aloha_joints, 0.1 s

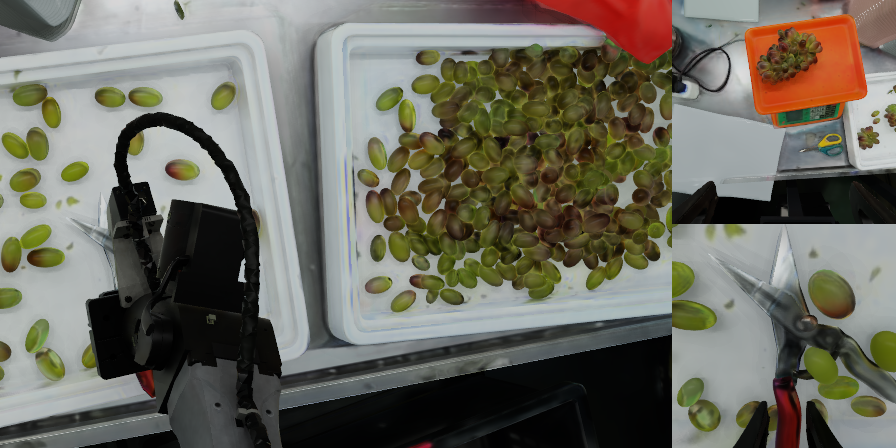R joints -14 103 49 -36 0 -21, 267 -277 48, 1 -1 -100, 13 -99 1, 28. L joints 13 78 99 -84 7 11, 275 254 385, 47 -1 -88, 0 -100 2, 93. Camera 377 -51 1054, -4 -38 -92, -4 -92 39
[0.231, 1.353, 1.727, -1.473, 0.118, 0.191, 1.00, -0.236, 1.802, 0.863, -0.624, 0.003, -0.372, 0.30]

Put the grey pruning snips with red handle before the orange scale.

[0.231, 1.353, 1.727, -1.473, 0.118, 0.191, 1.00, -0.233, 1.822, 0.857, -0.599, 0.007, -0.369, 0.31]
